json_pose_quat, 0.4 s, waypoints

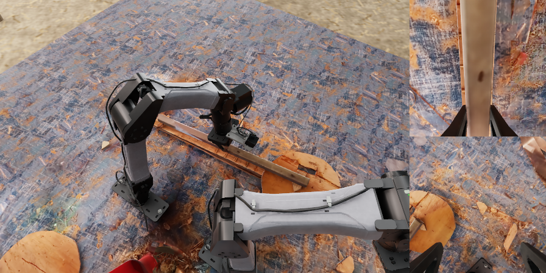R 162 -408 292, 32 -30 -90, -72 -70 -2, 92. L 292 38 74, 3 -18 -98, -99 -11 -1, 26. Camera -156 -194 844, 46 33 -82, 58 -81 0
{"right": {"position": [0.162, -0.408, 0.292], "rotation": [0.077, 0.897, -0.381, 0.211], "gripper": 0.092}, "left": {"position": [0.292, 0.038, 0.074], "rotation": [0.057, 0.743, -0.663, 0.072], "gripper": 0.026}}

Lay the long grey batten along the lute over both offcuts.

{"right": {"position": [0.162, -0.407, 0.292], "rotation": [0.076, 0.897, -0.381, 0.211]}, "left": {"position": [0.292, 0.039, 0.070], "rotation": [0.058, 0.740, -0.666, 0.073], "gripper": 0.000}}
